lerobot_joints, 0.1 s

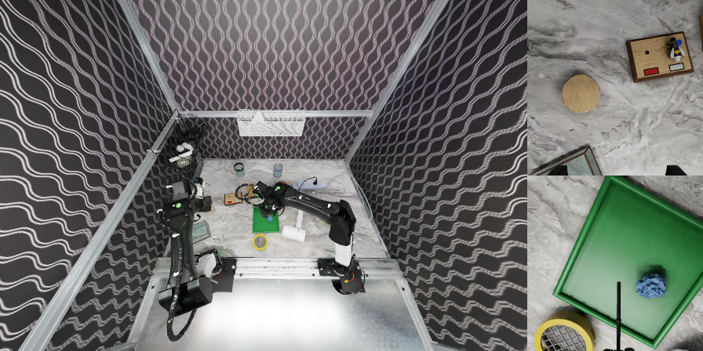R joints 57 112 99 -65 -1 29, 231 52 132, 12 19 -97, 47 -88 -12, 8. L joints 20 56 63 -64 11 15, 238 349 227, 57 0 -82, 0 -100 0, 58. Camera -126 58 887, 63 1 -78, 1 -100 -1
{"right_j1.pos": 57.3, "right_j2.pos": 112.0, "right_j3.pos": 99.2, "right_j4.pos": -64.6, "right_j5.pos": -0.6, "right_j6.pos": 29.2, "right_grip.pos": 9, "left_j1.pos": 19.5, "left_j2.pos": 56.2, "left_j3.pos": 63.0, "left_j4.pos": -63.7, "left_j5.pos": 11.3, "left_j6.pos": 15.2, "left_grip.pos": 62}

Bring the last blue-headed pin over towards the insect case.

{"right_j1.pos": 58.6, "right_j2.pos": 118.9, "right_j3.pos": 105.3, "right_j4.pos": -62.3, "right_j5.pos": -4.5, "right_j6.pos": 16.5, "right_grip.pos": 1, "left_j1.pos": 19.5, "left_j2.pos": 56.2, "left_j3.pos": 63.0, "left_j4.pos": -63.7, "left_j5.pos": 11.3, "left_j6.pos": 15.2, "left_grip.pos": 64}
